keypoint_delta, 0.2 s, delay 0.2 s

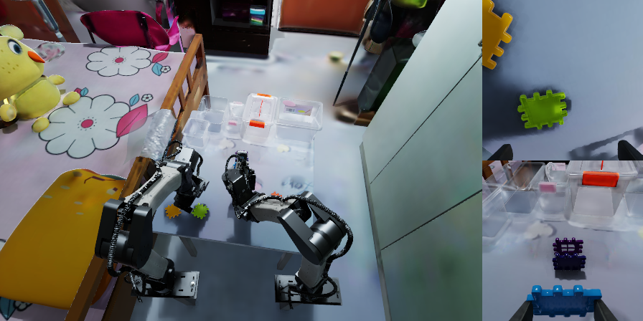R 1 823 511, -2 41 91, 100 4 0, 48. L -158 864 406, 13 99 10, 46 -15 87, 82. Camera 934, 0 83 55, 100 0 0

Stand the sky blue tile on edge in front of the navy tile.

R496570541520449520500449515 L474528487528509458541478440
